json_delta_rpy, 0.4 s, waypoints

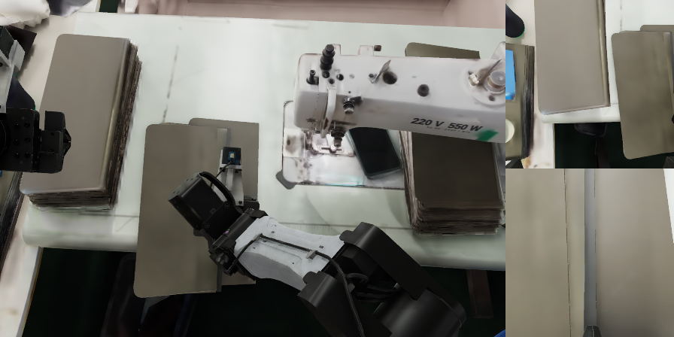R 316 52 18, 60 12 -79, 2 -99 -13, 0. L 274 274 311, 46 0 -89, -1 -100 -1, 91. Camera 15 -14 822, 42 2 -91, 6 -100 0

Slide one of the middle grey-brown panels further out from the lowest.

{"right": {"position": {"x": -5.9, "y": 6.9, "z": -3.7}, "rotation": {"roll": 1.7, "pitch": 2.0, "yaw": 0.7}, "grip": 0.16}, "left": {"position": {"x": -0.1, "y": 0.5, "z": 0.4}, "rotation": {"roll": 0.3, "pitch": -0.1, "yaw": 0.4}, "grip": 0.97}}
